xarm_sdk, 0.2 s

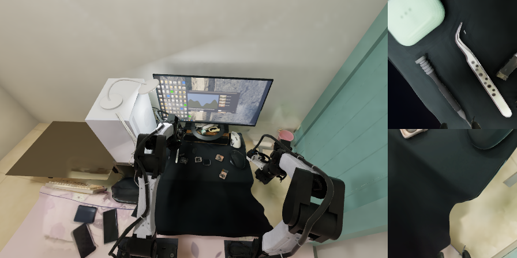R 312 -260 154, 20 16 -97, 63 -77 0, 12. L 509 175 71, 16 5 -99, -60 -79 -13, 15. Camera -41 24 930, 63 3 -78, 3 -100 -1
right.set_servo_cartesian([312.4, -260.5, 154.0, 179.9, -14.8, 39.4])
right.set_gripper_position(112)
left.set_servo_cartesian([509.1, 175.1, 71.1, -172.4, -5.7, -37.7])
left.set_gripper_position(142)

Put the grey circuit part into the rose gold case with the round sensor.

right.set_servo_cartesian([312.4, -260.4, 153.9, 180.0, -14.9, 39.4])
right.set_gripper_position(106)
left.set_servo_cartesian([501.9, 155.5, 82.9, -173.8, -5.9, -52.1])
left.set_gripper_position(140)
